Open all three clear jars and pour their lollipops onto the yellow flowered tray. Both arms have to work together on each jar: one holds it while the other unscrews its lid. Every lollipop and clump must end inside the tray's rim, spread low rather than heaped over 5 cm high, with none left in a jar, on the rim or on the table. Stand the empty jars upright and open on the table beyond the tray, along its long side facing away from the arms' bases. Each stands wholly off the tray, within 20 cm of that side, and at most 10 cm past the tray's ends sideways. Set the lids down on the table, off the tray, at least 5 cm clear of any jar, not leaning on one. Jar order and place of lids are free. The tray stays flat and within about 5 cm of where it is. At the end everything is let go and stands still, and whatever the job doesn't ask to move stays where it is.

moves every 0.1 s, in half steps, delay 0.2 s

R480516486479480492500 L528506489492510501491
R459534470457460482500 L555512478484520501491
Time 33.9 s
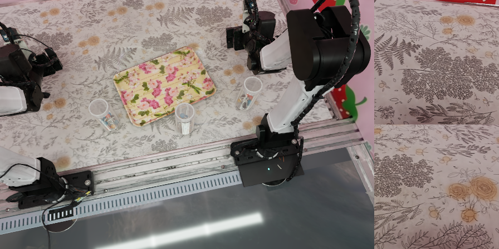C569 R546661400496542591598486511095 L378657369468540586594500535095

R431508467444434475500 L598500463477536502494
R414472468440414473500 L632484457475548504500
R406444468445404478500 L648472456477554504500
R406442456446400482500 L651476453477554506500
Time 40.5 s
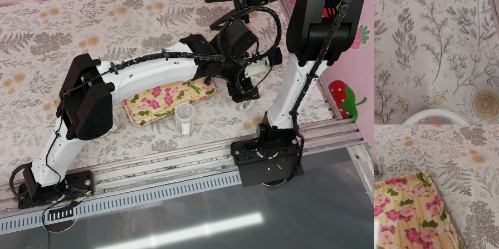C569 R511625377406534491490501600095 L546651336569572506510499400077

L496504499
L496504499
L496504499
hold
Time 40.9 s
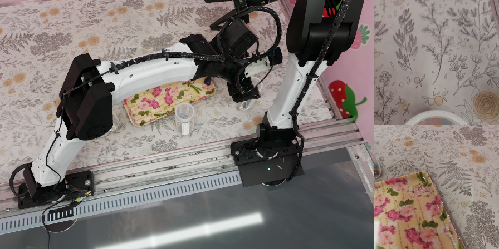C569 R511625377406534491490501600095 L546651336569572506510499400077

hold
hold
hold
L500498498500500500464
L500498498500500500464
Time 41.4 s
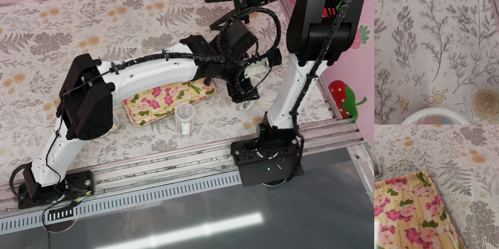C569 R511625377406534491490501600095 L545652336569572506510499400077

L500498498500500500481
L500498500500500500486
L500498500498500500486
L500498500500500500486
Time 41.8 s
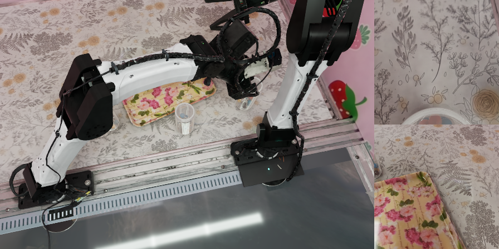C569 R511625377406534491490501600095 L545652336569572506510499400055

hold
L500498498
L494500497498500502490
L491500494495500505490
L495462495498504502490
L497424493500508498490
R498498498498500500500 L474410495505524493490
R499498496 L450416495508540487490
R499480496494500501500 L398448500510554488490
R499462494494500501500 L366450510513560484490
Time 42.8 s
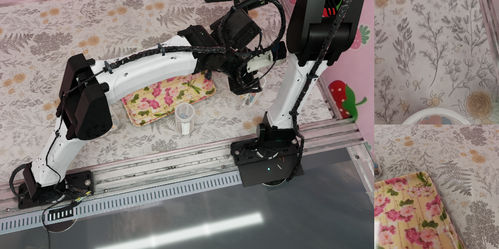C569 R511625377406534491490501600095 L545644335570572503505499400055

R495446485496502501500 L350446511514564480490
R488444475497502504500 L353442505515568476490
R477466447499502506500 L355448492513570476490
R467484427500502510500 L353456479508572477490
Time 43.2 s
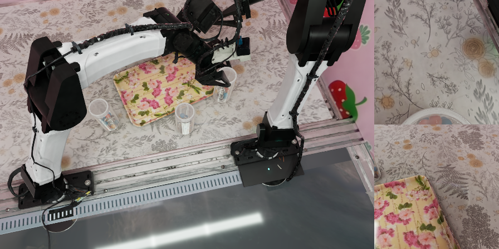C569 R511620377406534492491499600095 L523644341569571488483500401055

R460508409498500512500 L351460479508568479490
R455516412499498514500 L351458483506566481490
R460530432501498514500 L388456502508548481490
R466542443503498515500 L422466514503532482490
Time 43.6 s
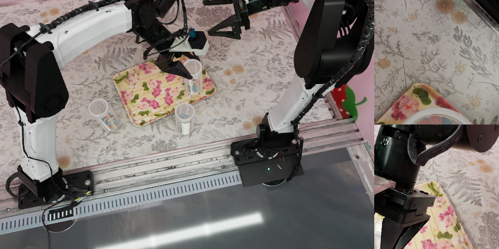C569 R508619364406533493492498600095 L499642345568568472457505410055

R472560464508498514500 L460488497496522489490
R478572476510498512500 L483494481491516492490
R483584491508498510500 L499488471491512492490
R486592497507498507500 L503482474491508492490
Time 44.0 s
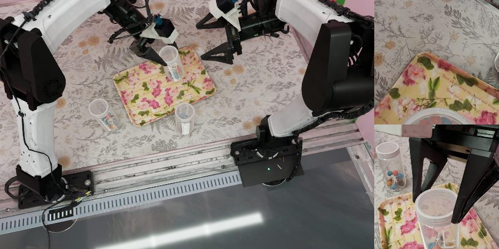C569 R505628353405530492491498600095 L486639352567567468447514417055

R490580498499496506500 L504482476491506492490
R491572492491496506500 L506482479491504492490
R491544492493496507500 L505484483493504495490
R492522490497496506500 L504488489495502495490
